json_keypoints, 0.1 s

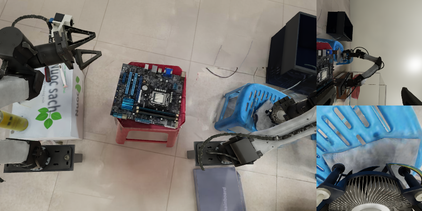R 159 -648 332, 0 -1 -100, -90 -44 1, 88. L 298 113 671, 25 -97 -1, 2 0 100, 93. Camera -6 -1 1219, 23 -10 -97, -3 -99 10
{"right": {"points": [158.9, -646.9, 451.9, 207.1, -624.4, 331.6, 110.3, -671.7, 332.2]}, "left": {"points": [268.2, 229.3, 671.8, 299.4, 113.1, 727.7, 296.7, 113.0, 614.6]}}

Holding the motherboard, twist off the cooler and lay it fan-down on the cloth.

{"right": {"points": [154.4, -644.3, 446.6, 194.8, -622.7, 326.5, 111.7, -661.6, 326.7]}, "left": {"points": [268.2, 229.2, 671.7, 299.5, 113.0, 727.7, 296.7, 112.9, 614.5]}}
